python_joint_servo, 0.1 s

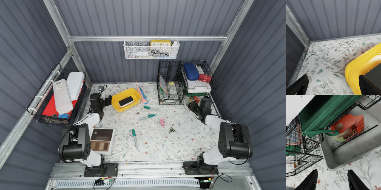R joints -8 88 39 10 -6 32, 406 -340 98, 79 0 -62, -37 -80 -47, 49. L joints 4 89 46 21 -1 10, 458 336 169, 92 7 -38, 2 -99 -14, 85. Camera -123 55 895, 63 -1 -78, -2 -100 0
right.servo_j([-0.146, 1.530, 0.684, 0.181, -0.110, 0.557])
right.gripper.move(0.049)
left.servo_j([0.065, 1.553, 0.798, 0.371, -0.015, 0.182])
left.gripper.move(0.085)

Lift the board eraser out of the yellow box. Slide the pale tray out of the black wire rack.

right.servo_j([-0.190, 1.605, 0.918, -0.238, -0.090, 0.903])
right.gripper.move(0.048)
left.servo_j([0.021, 1.647, 1.084, -0.172, 0.084, 0.449])
left.gripper.move(0.084)
